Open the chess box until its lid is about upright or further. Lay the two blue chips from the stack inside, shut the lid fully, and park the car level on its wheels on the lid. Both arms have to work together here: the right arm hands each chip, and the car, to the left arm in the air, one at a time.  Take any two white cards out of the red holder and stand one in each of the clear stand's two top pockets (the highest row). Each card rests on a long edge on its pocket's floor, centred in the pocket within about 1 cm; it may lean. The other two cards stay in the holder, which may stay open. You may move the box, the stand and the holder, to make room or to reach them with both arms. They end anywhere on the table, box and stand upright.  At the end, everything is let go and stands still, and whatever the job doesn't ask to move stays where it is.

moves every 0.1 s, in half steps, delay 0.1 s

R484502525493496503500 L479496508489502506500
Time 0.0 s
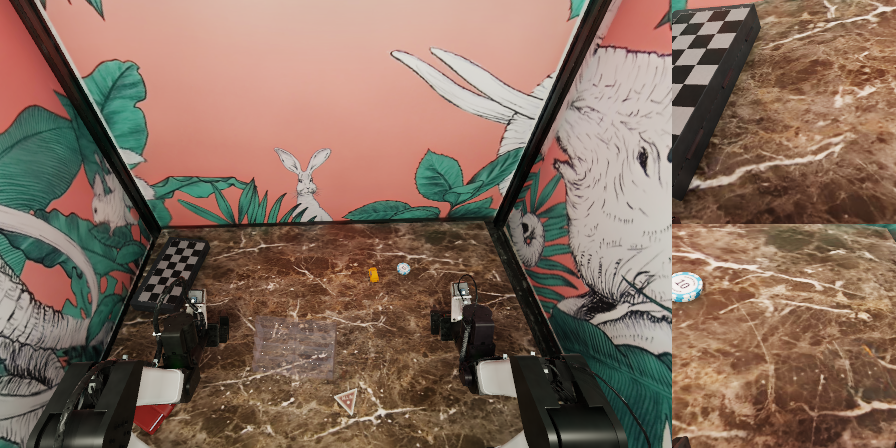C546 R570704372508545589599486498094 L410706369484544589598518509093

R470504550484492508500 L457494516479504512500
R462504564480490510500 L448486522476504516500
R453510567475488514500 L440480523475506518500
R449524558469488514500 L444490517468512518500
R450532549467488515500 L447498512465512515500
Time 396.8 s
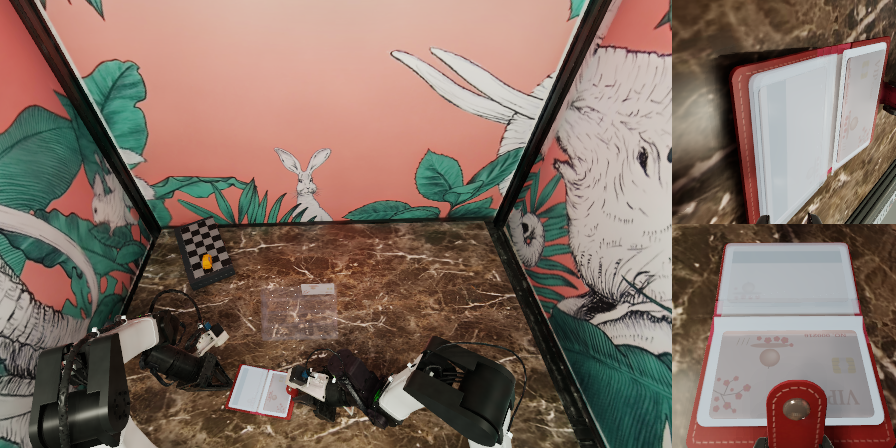C546 R472717320415552514516499599021 L434713324566574490573433488016

L482514498
L486516497
L488520496
L490522495
L492522495
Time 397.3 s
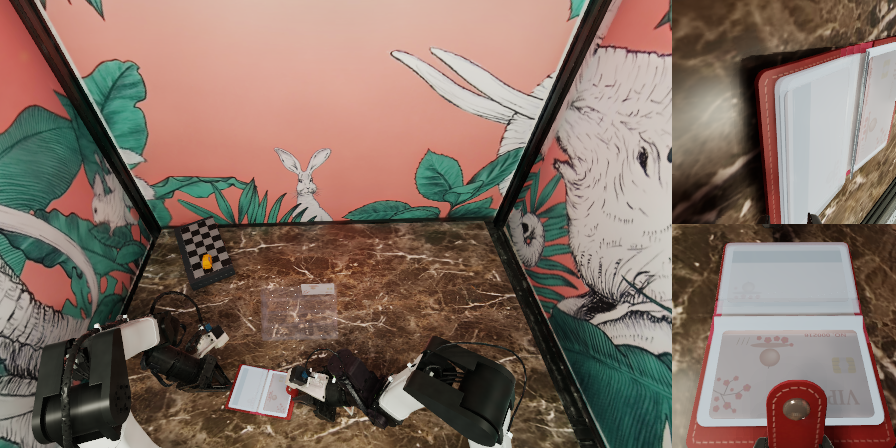C546 R472717320416552514516499599021 L433716324565575490574434487016

L492518495
L490512495
L490508495
L492506495
L492504495
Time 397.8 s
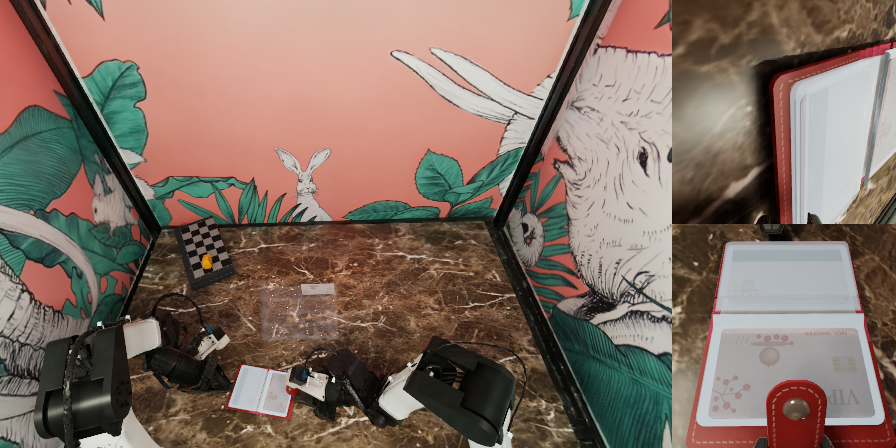C546 R471717320416552514516499599021 L433718325565575490574434486016

L491504493
L493504492
L493502494
L498500494
L500498496
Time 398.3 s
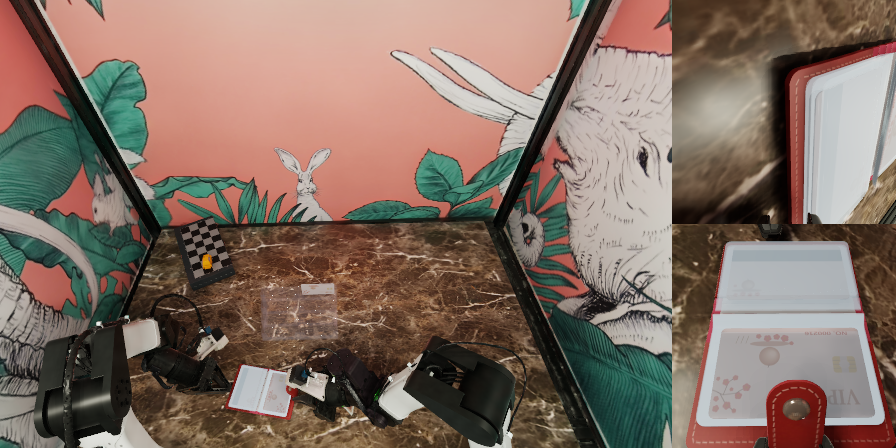C546 R471717320416552514516499599021 L432719324564576490575436487016

L500498496
hold
hold
hold
hold
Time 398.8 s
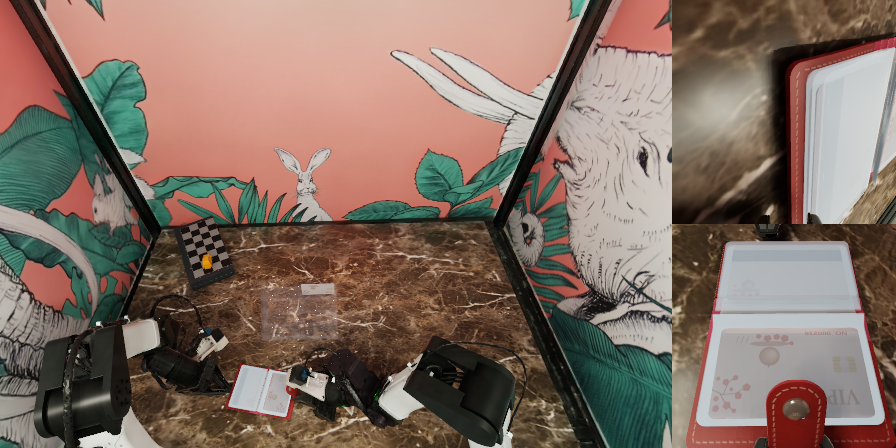C546 R471717320416552514516499599021 L432718324564576489575435487016

hold
L504500500
L509500501
L513502499
L517502500
L518500502
L517500506
L517498511506496500500
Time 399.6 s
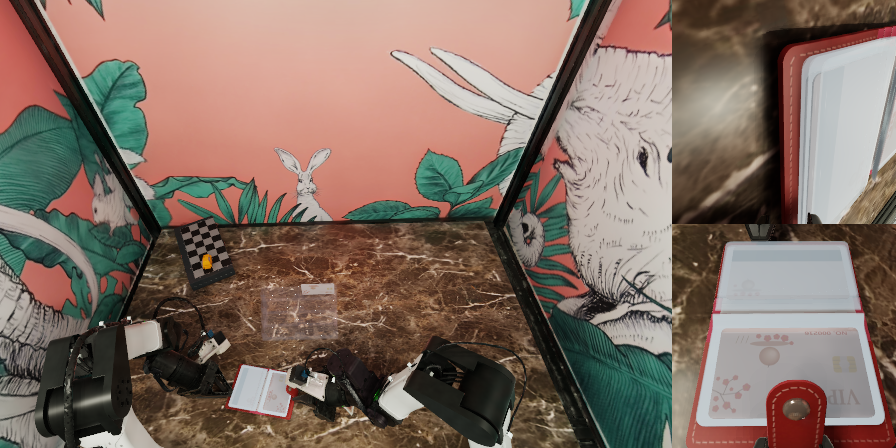C546 R471717320416552514516499599021 L433719322564576487575435489016

L516496513506496500500
L518494513506496500500
L518494513508498499500
L516490513507498497500
L514488514507498495500
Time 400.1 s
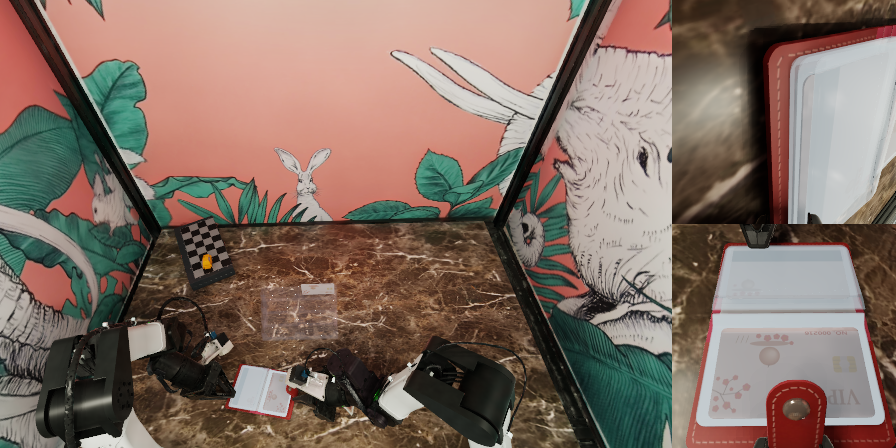C546 R471717320416552514516499599021 L435719322564576487575435489016

L513484512505498492500
L514482514507498491500
L516474513506498487500
L518466513504498483500
L521462511504498483500
L528460511504498483500
L529462508505496485500
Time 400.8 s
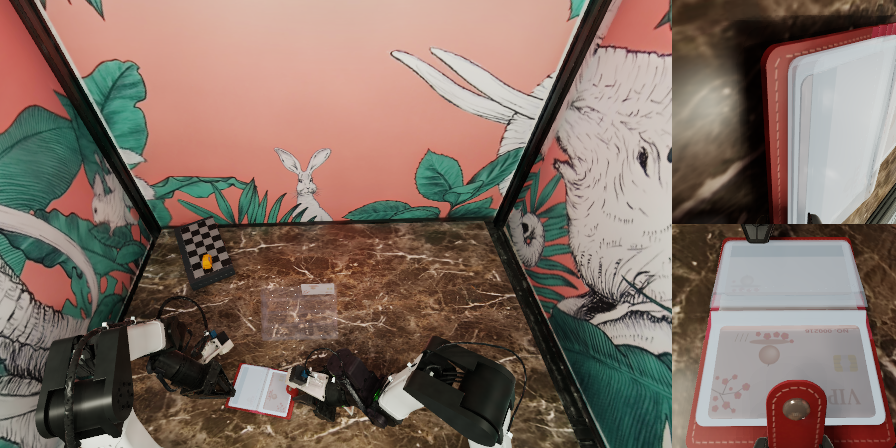C546 R472717321416552514517499599021 L435718322564575486574434489016

L531458509505496485500
L535456508505496492500
L537460507504496499500
L540460504504496505500
L539464502503496507500
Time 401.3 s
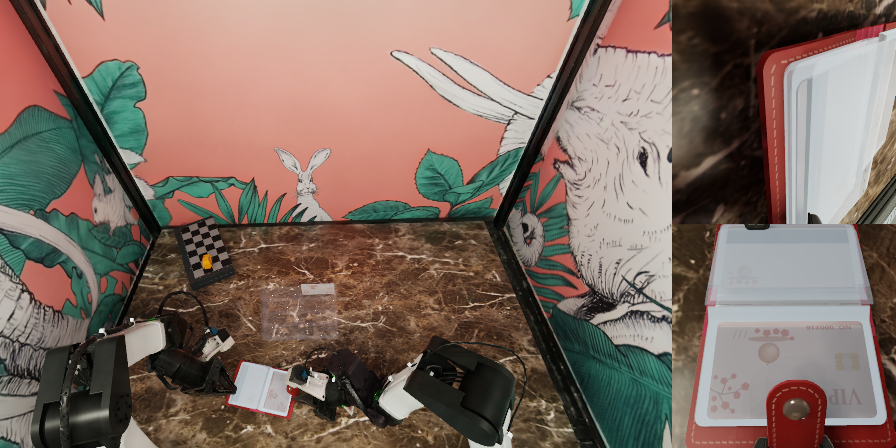C546 R472717321416552515517499599021 L437714322562578488576437487016

R497498497 L535472502
L522484502
L511490502499492496500
L510492503501494497500
L510492503
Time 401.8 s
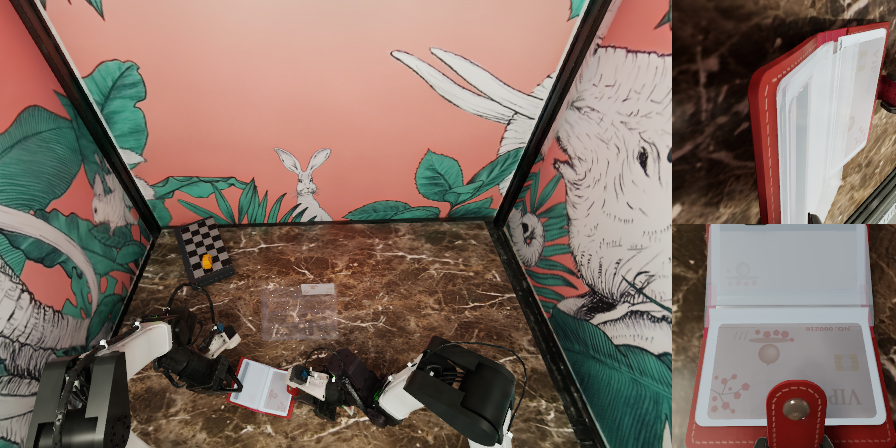C546 R472717321416552515517499599021 L440712322560579488578439487016

L510490505
L507490508505498496500
L507494506
L504496505
L504498505
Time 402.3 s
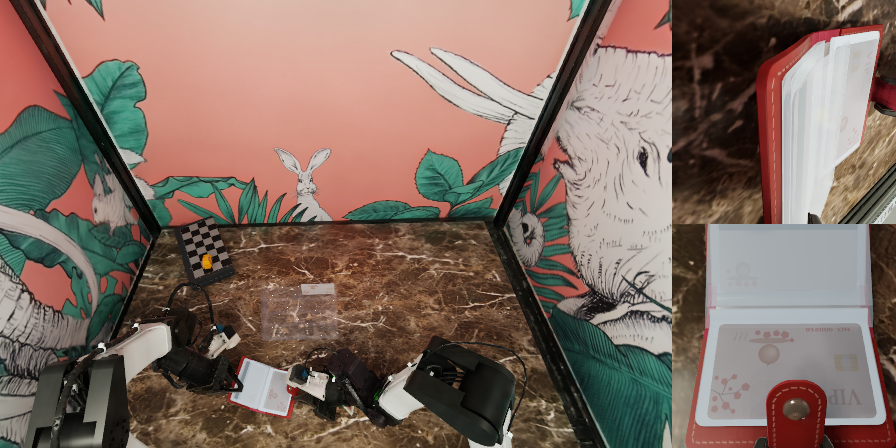C546 R472717321416552515517500598021 L441711322561578489577438488016

L501500504
L501500504
hold
hold
hold
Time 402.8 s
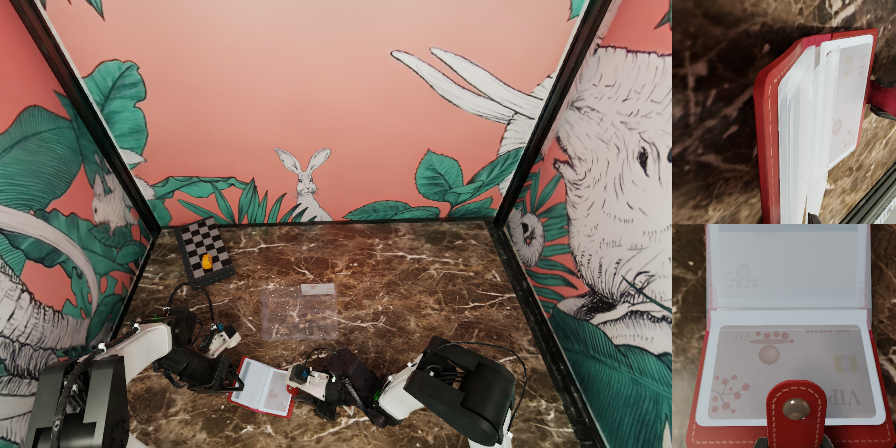C546 R472717321416552515517499598021 L441711322562578490577437487016

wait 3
L504496499501500508500
L510492498502500516500
L512488498503500525500
L507492497502496529500
L504496499499494532500
L504500499501492536500
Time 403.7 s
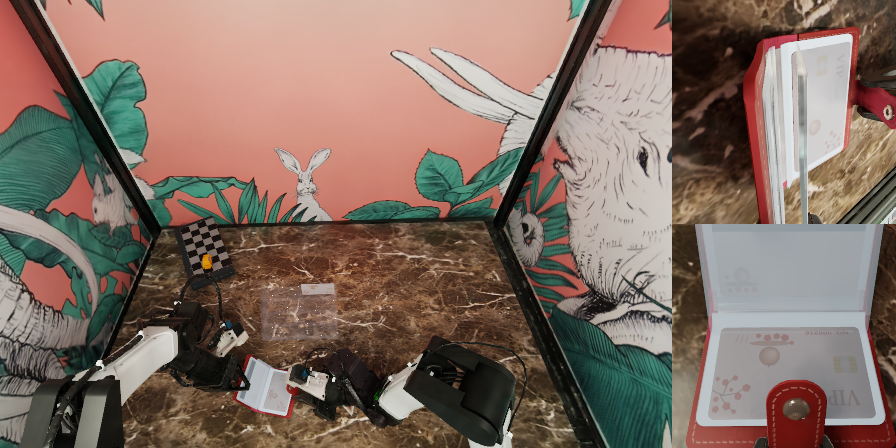C546 R472717321416552515517499598021 L446707321554584492582445483016

L503500501502492538500
L502498506504492539500
L493498511502490529500
L494498517504490526500
L494496519505492524500
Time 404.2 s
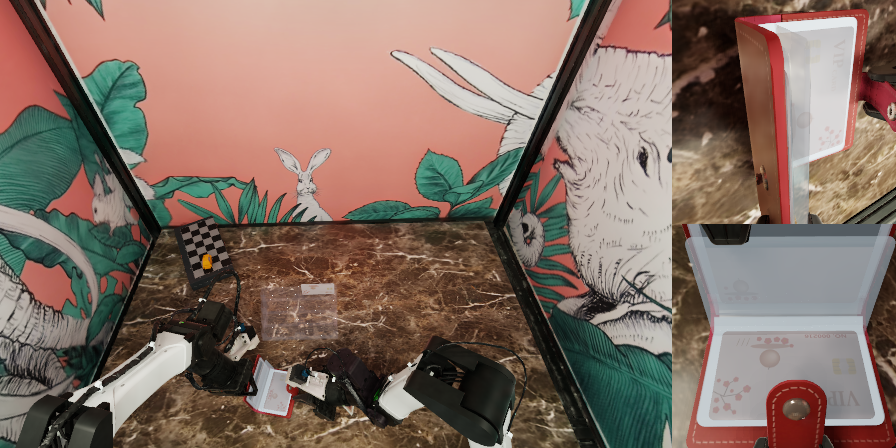C546 R472717321416552515517499598021 L449707319540591491590459484016

L498494518507494523500
L499494515507494523500
L499494515507494525500
L499492515507494525500
L496492517507494519500
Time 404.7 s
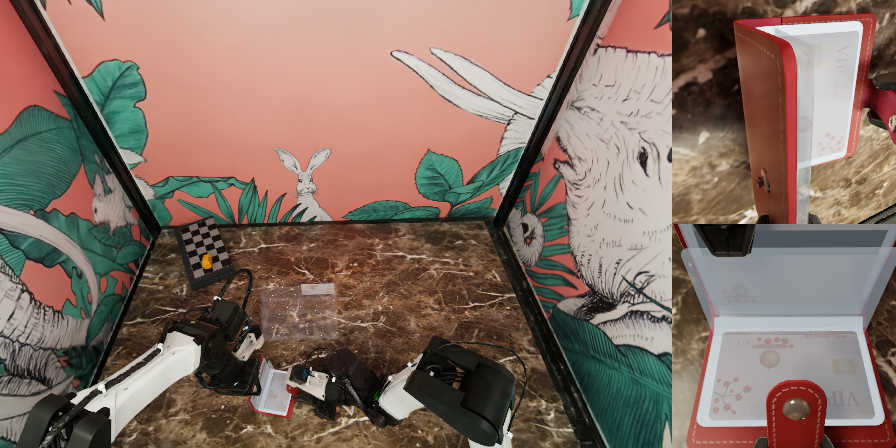C546 R472717321416552515517499598021 L452707319531595493593468482016

L489494517506492515500
L487496518504494511500
L487496518506496511500
L489496517505496509500
L489496517505498509500
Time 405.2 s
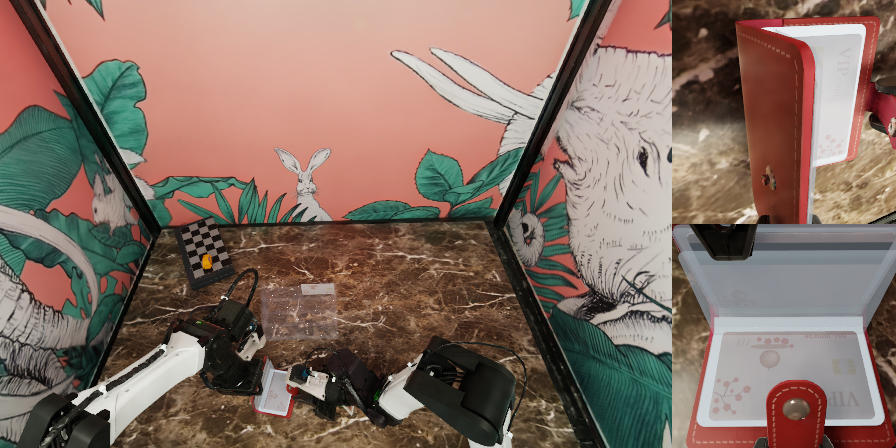C546 R472717321416552515517499598021 L452706319527596494595472484016

L492496514505498507500
L495498508
L496502501
hold
hold
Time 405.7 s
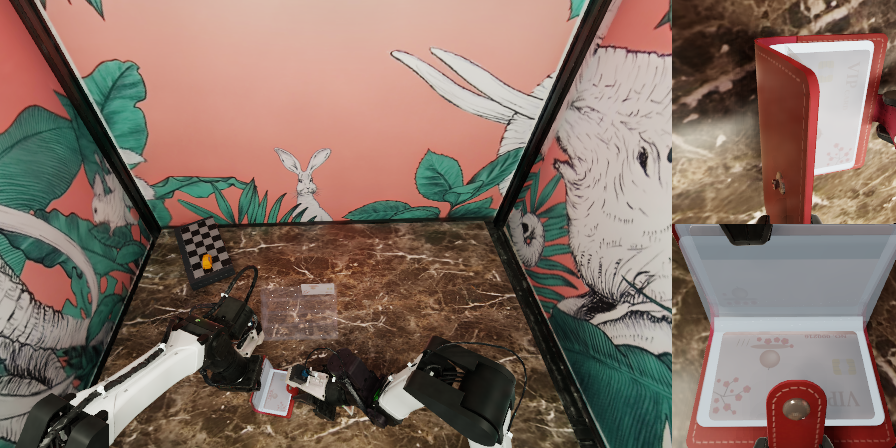C546 R472717321416552515517499598021 L451706321525597497596475484016

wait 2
L502500499
L506498500
L508496499
L509494501
L507494502
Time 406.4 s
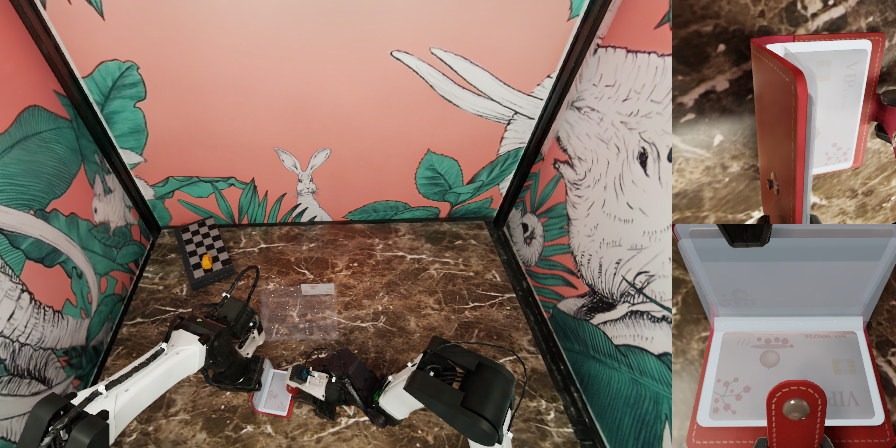C546 R472717321416552515517499598021 L452705321524597496596475484016

L507494502
L504496500
L503498501
hold
hold
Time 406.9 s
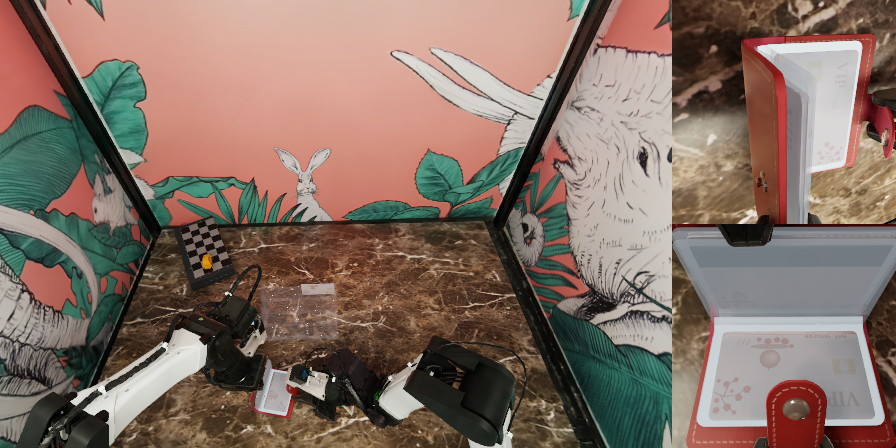C546 R472717321416552515517499598021 L452705321525597496596475484016

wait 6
L502498499
hold
L502496499
L502494499
L502494499
L504494499
L503496497
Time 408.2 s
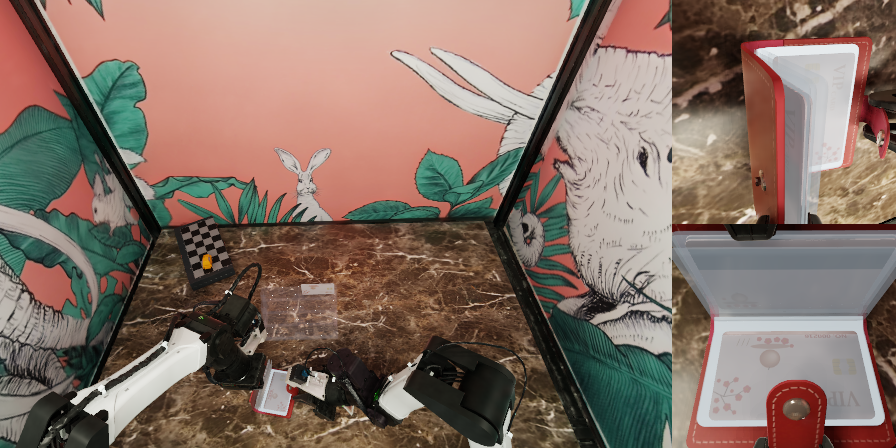C546 R472717321416552515517499598021 L453704321525597496596475485016

L503498497
hold
hold
hold
hold
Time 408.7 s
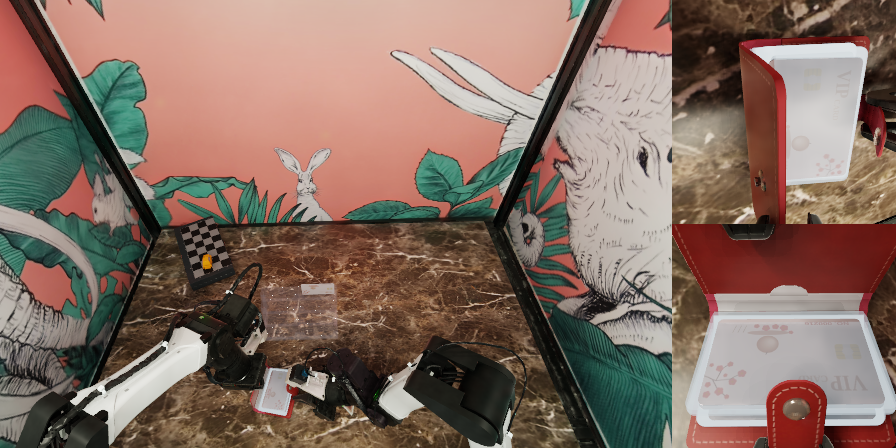C546 R472717321416552515517499598021 L453704321525597496596475485016

hold
hold
hold
hold
hold
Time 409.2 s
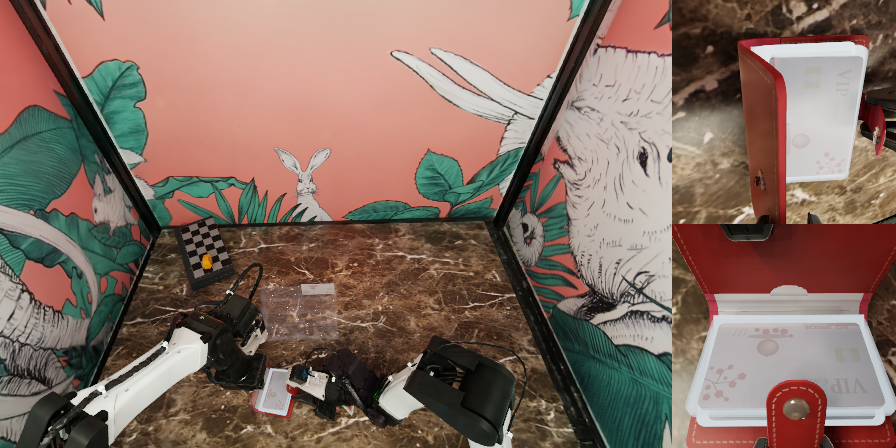C546 R472717321416552515517499598021 L453704321525597496596475485016

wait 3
L496502500
L493504498499500498500
L490508497
L488510496499500496500
L484512497499502492500
L480514497498502488500
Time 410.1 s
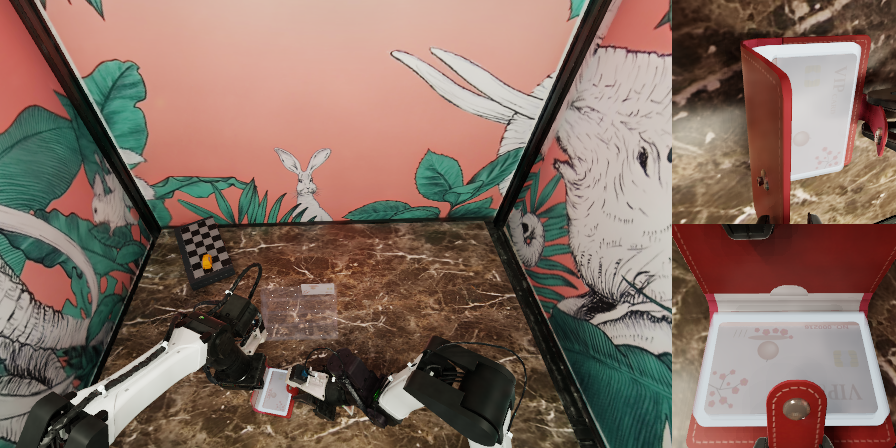C546 R472717321416552515517499598021 L452704321525597496596475486016

L480514499499504485500
L482512498500504483500
L484512497500506483500
L486510497500506483500
L489510498501506480500
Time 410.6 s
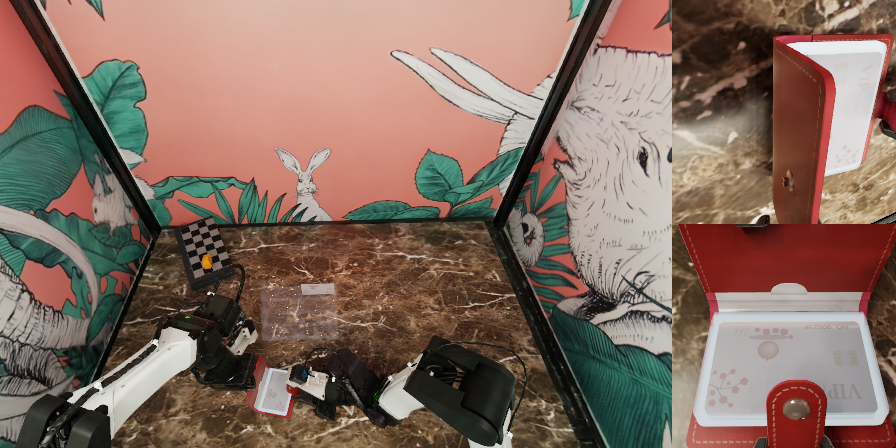C546 R472717321416552515517499598021 L448706322532595494594468488016

L490512497500506477500
L490514497499506475500
L492514497497506475500
L492516495497508475500
L493518494496508474500
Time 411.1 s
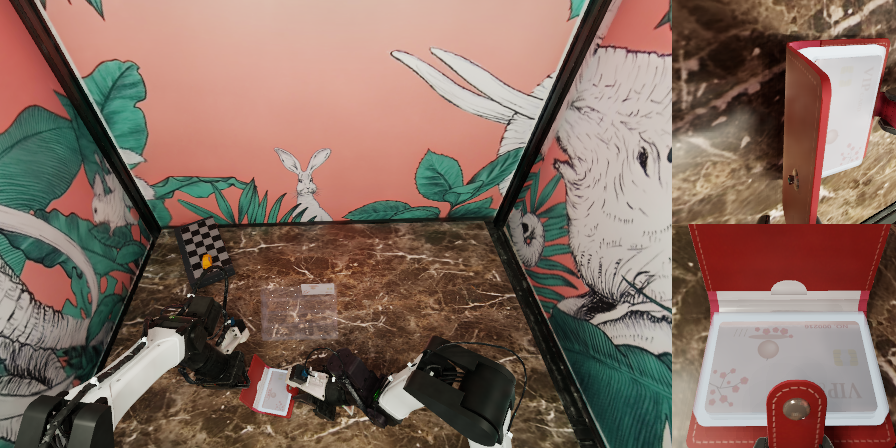C546 R472717321416552515517499598021 L444706323543590494590457488016

L493516492496508474500
L495516491496506474500
L496516491497506475500
L498516488497506475500
L498516488497506475500
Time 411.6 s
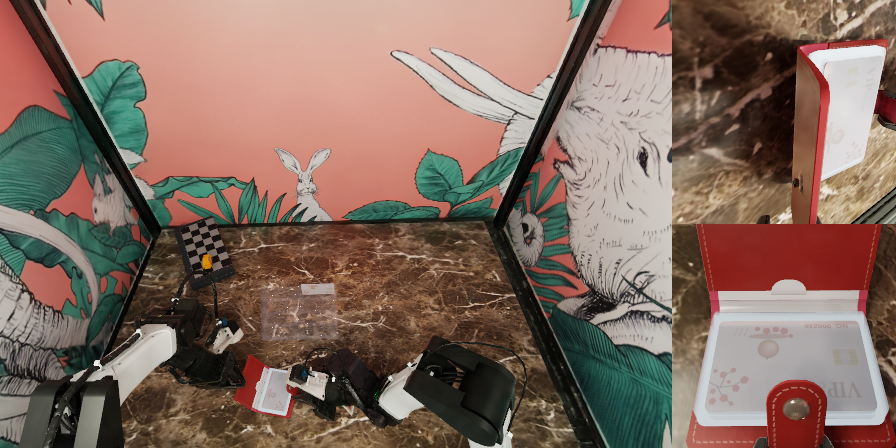C546 R472717321416552515517499598021 L442709324553585493584447488016

L496514489495506474500
L494516489495504476500
L494516489495504476500
L494514489498504477500
L494512489498504477500
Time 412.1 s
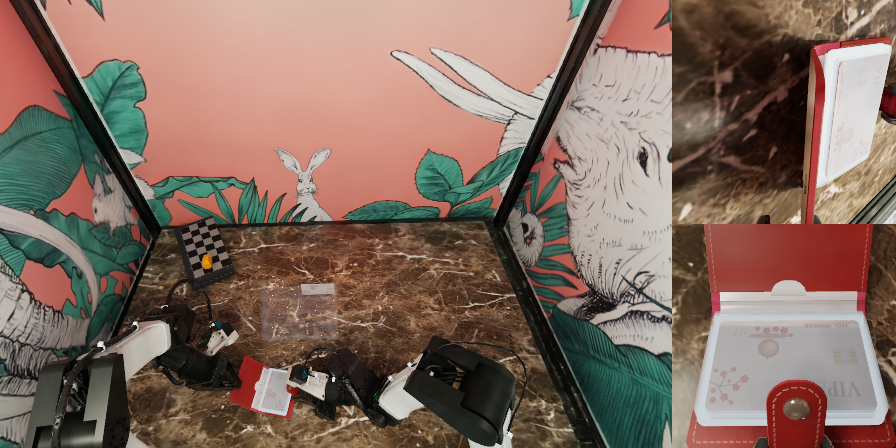C546 R472717321416552515517499598021 L439712324561579491578439489016

L498508490497504482500
L500508489498504484500
L501508491498502484500
L499506492497502486500
L499508492497500486500
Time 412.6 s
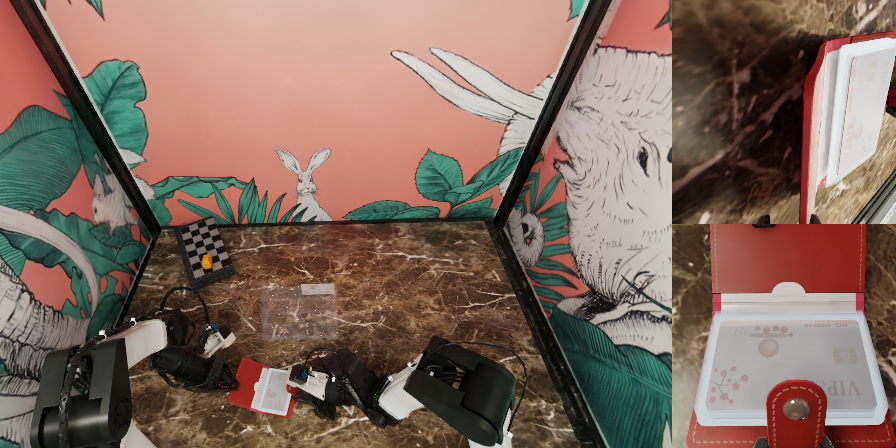C546 R472717321416552515517499598021 L437714324565575489574434488016

L498508494497500486500
L499506496498500488500
L500502496498500488500
L505498496500500489500
L505496496501500491500
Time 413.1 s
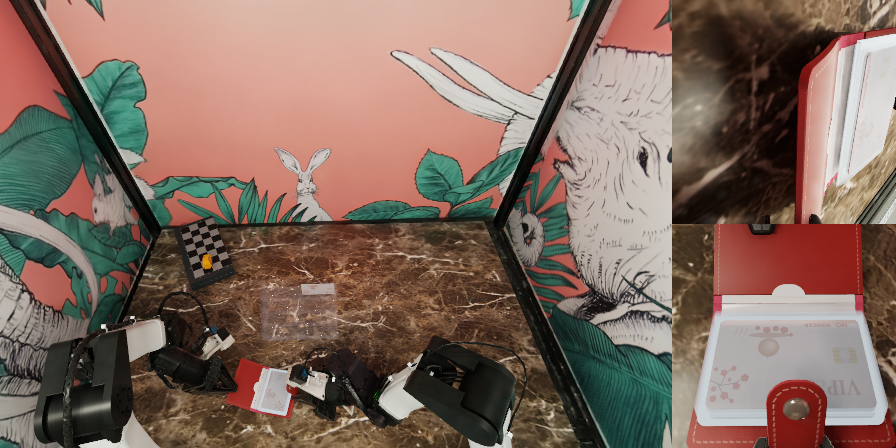C546 R472717321416552515517499598021 L436716323566574489573433488016

L505496496498500490500
L505496496498498490500
L504498494497498493500
L502498495
L504498494
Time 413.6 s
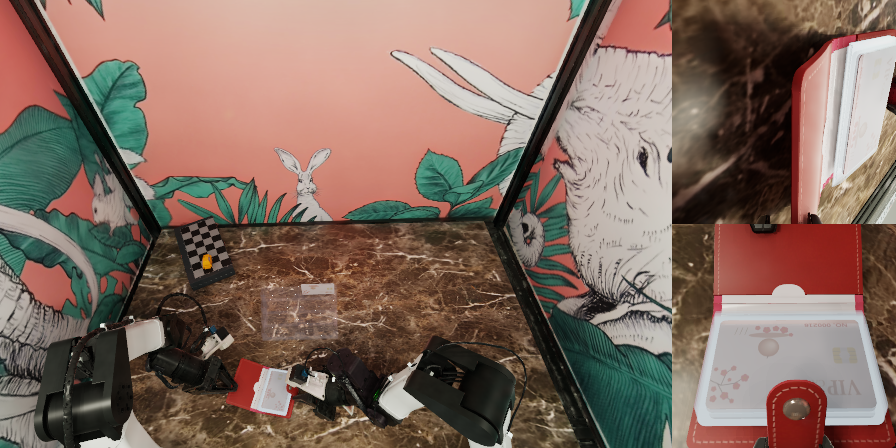C546 R472717321416552515517499598021 L437715324569572489571430488016

L502500495
L500502496
L500502496
L500502496
hold
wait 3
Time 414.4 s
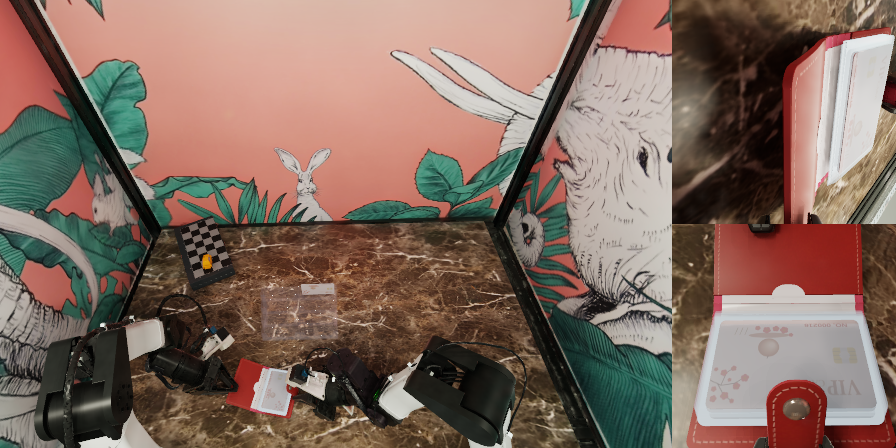C546 R472717321416552515517499598021 L437715323569571489570430489016

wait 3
L496504501
L494510502
L494512502
L493516503
L482516505
